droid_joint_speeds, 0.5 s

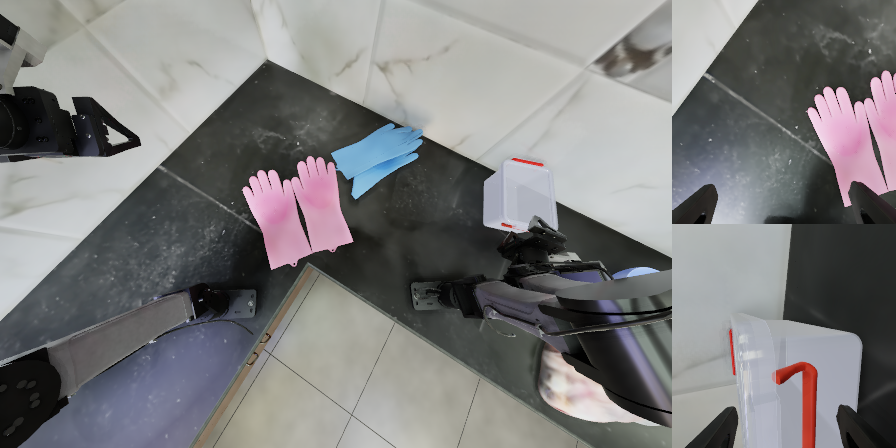R joints -79 74 3 41 -44 63, 168 -534 72, 80 -48 -35, -35 11 -93, 71. L joints 13 76 99 -84 7 10, 272 357 318, 47 0 -88, 3 -100 2, 92. Camera 55 5 566, 28 -3 -96, -4 -100 2

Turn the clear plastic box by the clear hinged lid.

[-0.35, -0.64, 0.05, -0.94, -0.28, -0.33, 0.20, 0.00, 0.00, 0.00, 0.00, 0.00, 0.00, 0.00]
